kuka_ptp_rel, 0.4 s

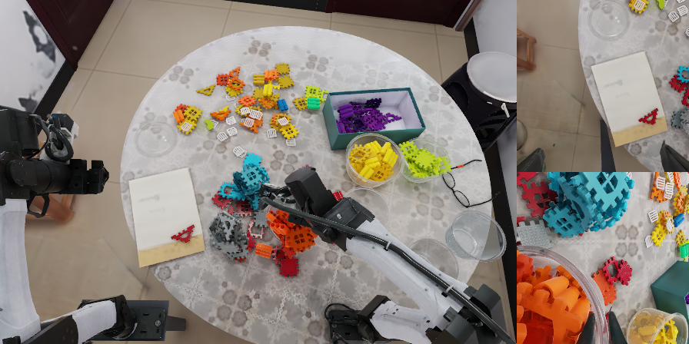R joints 40 77 59 -38 14 -41, 292 -120 170, 57 17 -81, 81 -28 51, 8. L joints 11 77 98 -85 7 10, 272 346 314, 45 -2 -89, -1 -100 2, 92. Camera -17 -10 927, 44 -2 -90, 1 -100 2

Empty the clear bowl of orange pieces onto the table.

R: PTP_REL {A1 11.36, A2 -0.24, A3 -7.30, A4 8.43, A5 17.68, A6 -2.80}
R: GRIP(0.0)
